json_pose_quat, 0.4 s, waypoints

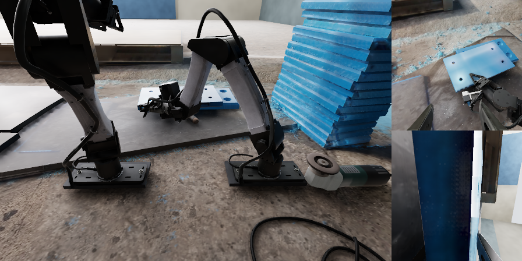R 400 116 41, 90 33 -29, 30 3 95, 47. L 280 242 360, 77 -23 -59, -28 -96 1, 55. Camera -420 2 427, 84 -3 -54, -3 -100 2
{"right": {"position": [0.400, 0.116, 0.041], "rotation": [0.320, 0.484, 0.643, 0.500], "gripper": 0.047}, "left": {"position": [0.280, 0.242, 0.360], "rotation": [0.068, 0.883, -0.127, 0.446], "gripper": 0.055}}

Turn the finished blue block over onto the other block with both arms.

{"right": {"position": [0.377, 0.115, 0.040], "rotation": [0.313, 0.490, 0.649, 0.491], "gripper": 0.054}, "left": {"gripper": 0.056}}
